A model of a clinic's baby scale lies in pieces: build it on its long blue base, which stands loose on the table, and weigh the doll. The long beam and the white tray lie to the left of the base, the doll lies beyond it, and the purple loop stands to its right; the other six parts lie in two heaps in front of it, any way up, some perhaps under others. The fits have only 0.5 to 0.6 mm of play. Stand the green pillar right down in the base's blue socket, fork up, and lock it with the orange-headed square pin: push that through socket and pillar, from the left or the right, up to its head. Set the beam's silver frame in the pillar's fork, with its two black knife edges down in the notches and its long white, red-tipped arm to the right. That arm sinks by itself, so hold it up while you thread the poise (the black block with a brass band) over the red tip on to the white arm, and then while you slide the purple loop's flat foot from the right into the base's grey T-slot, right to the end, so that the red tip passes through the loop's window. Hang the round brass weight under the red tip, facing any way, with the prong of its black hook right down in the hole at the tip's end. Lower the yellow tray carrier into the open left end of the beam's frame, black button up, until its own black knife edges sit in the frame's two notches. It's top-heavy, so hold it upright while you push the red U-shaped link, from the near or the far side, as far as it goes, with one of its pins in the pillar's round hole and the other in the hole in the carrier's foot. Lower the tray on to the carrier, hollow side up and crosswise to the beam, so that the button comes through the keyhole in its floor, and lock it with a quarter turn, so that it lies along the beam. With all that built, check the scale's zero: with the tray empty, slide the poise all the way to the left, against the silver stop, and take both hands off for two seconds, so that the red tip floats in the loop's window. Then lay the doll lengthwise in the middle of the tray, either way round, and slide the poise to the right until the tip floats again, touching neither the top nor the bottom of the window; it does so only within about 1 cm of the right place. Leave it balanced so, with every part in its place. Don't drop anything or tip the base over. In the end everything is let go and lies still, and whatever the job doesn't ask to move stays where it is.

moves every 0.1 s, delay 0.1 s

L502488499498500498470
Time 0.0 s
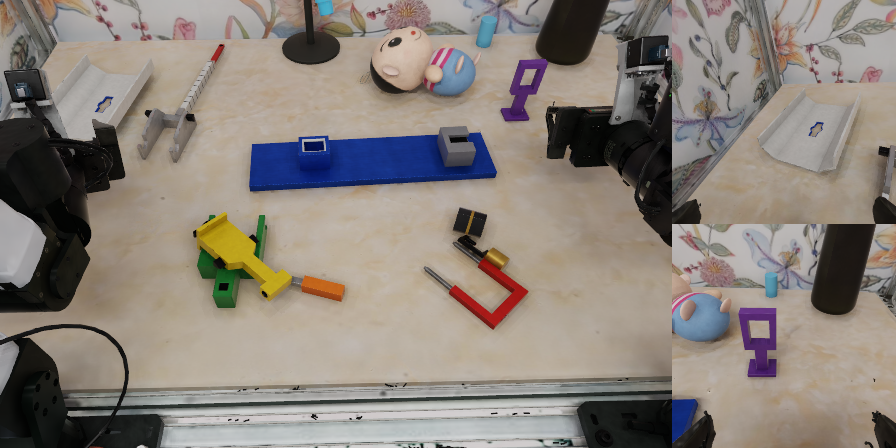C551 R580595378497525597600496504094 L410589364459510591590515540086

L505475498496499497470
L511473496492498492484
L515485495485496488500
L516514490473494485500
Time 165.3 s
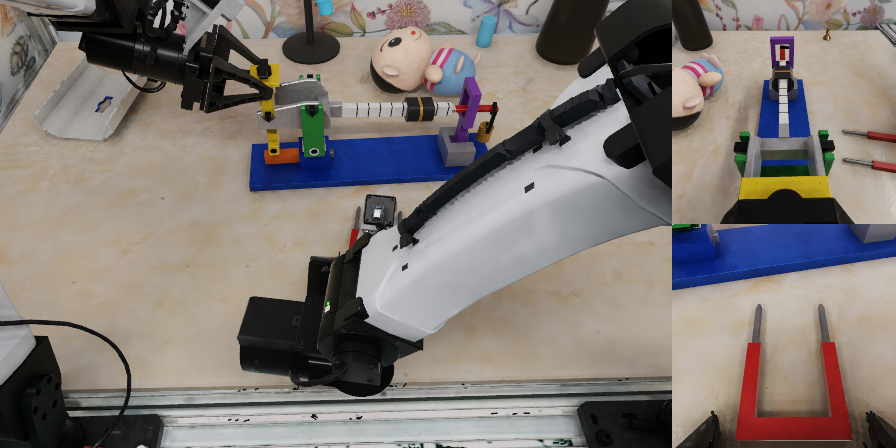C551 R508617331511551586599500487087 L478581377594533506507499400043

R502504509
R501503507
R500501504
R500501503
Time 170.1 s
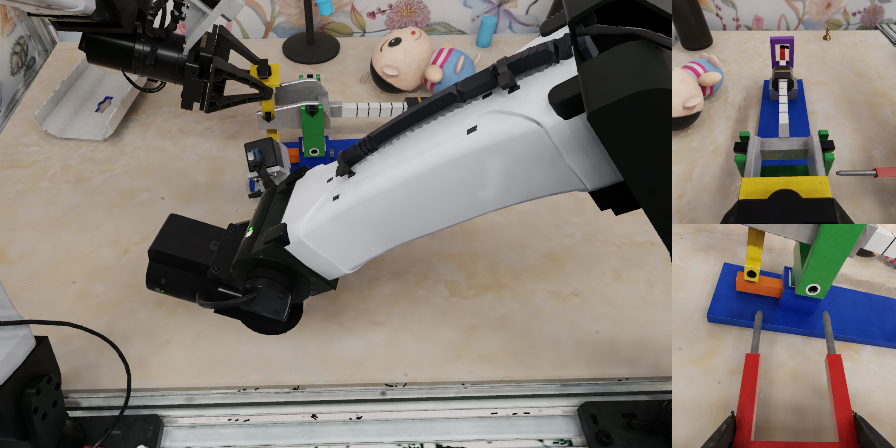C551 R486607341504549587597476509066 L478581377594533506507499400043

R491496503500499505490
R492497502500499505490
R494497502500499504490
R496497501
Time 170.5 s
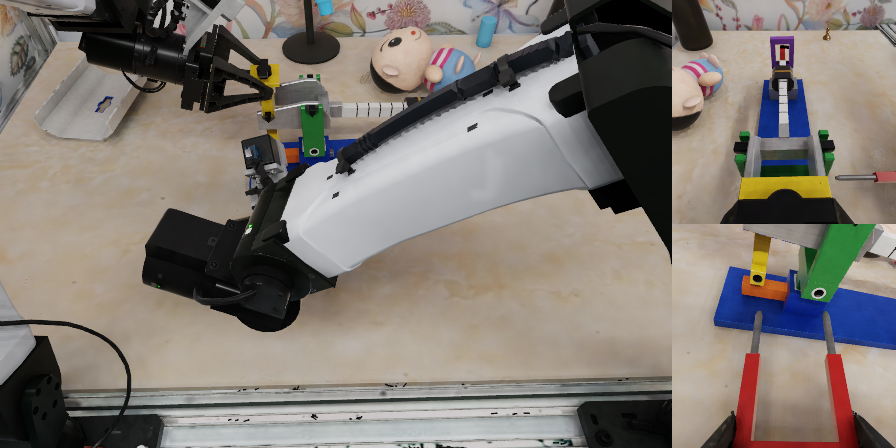C551 R484606342502549587597479510066 L478581377594533506507499400043

R499497500
R500497500
R501498500
R502498500
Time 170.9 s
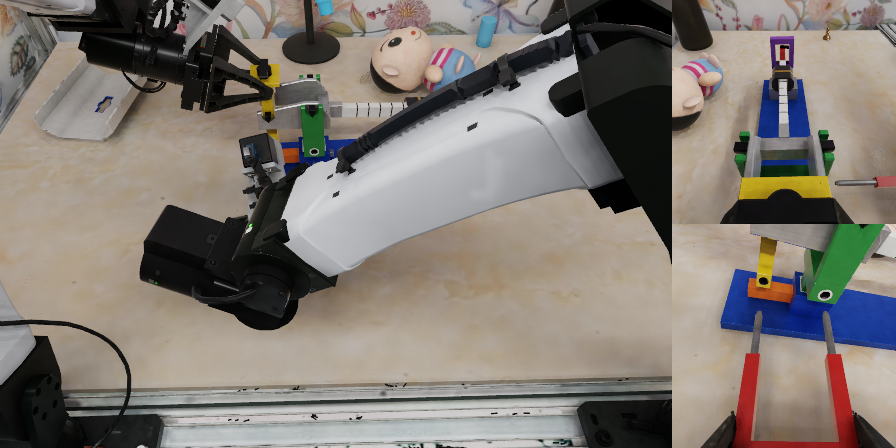C551 R484606342501549587597479510066 L478581377594533506507499400043

R502498500
R502498499
R502498499
R502498499
R502498499
R501498500
R501498500
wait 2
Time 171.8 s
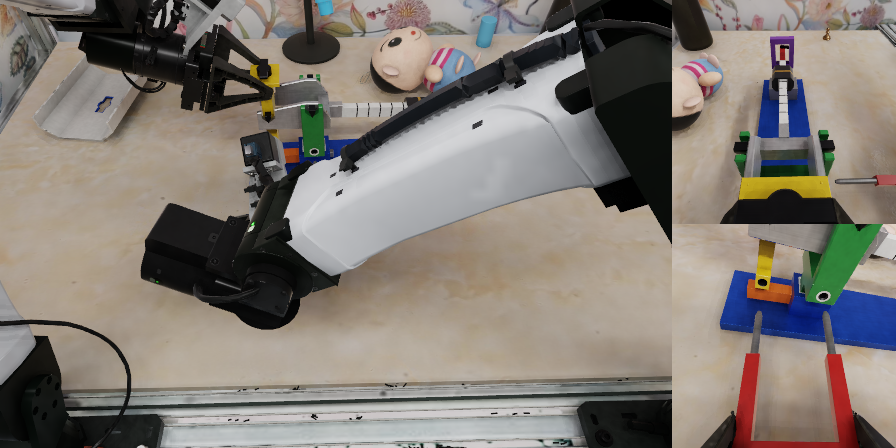C551 R484606342501549587597480510066 L478581377594533506507499400043

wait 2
R500500503
R500500506
R499500509
R498500510
R497500510
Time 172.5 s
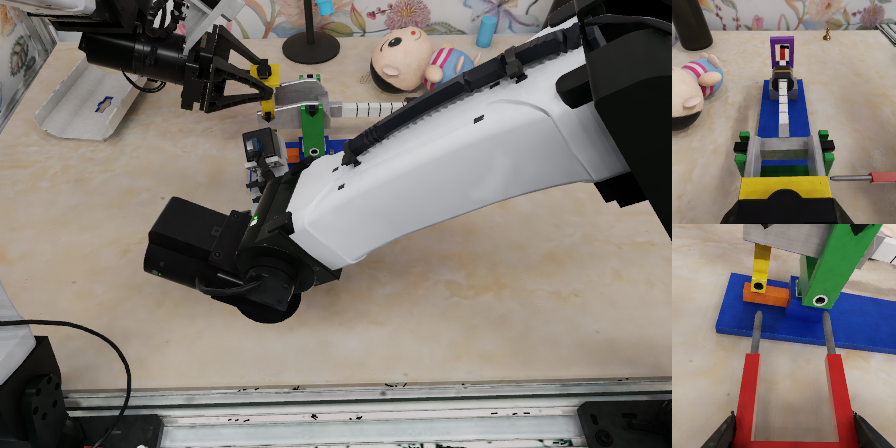C551 R485606344502549587597479510066 L478581377594533506507499400043

R496501507
R496501504
R496501501
R496501500
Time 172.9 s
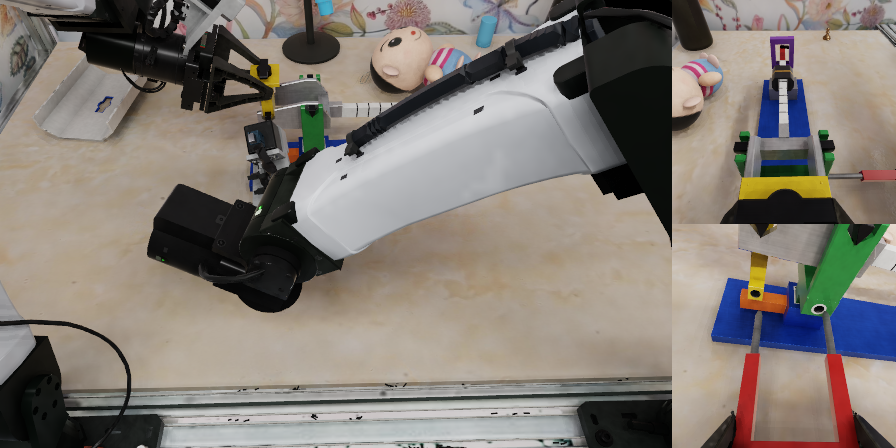C551 R485605346502549587597479510066 L478581377594533506507499400043

R496501500
R496501500
R497501500
R497501500
R498501500
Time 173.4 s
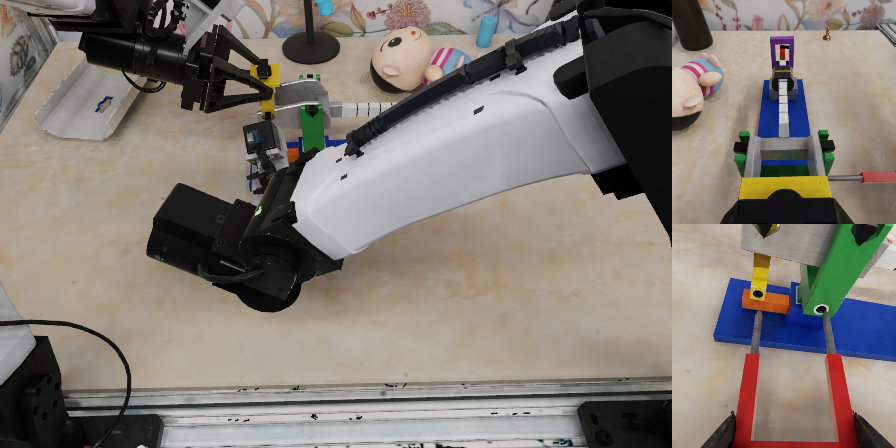C551 R484605346501549587597480510066 L478581377594533506507499400043

R498501500
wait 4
R499501503
R499501506500501499490
R500501509
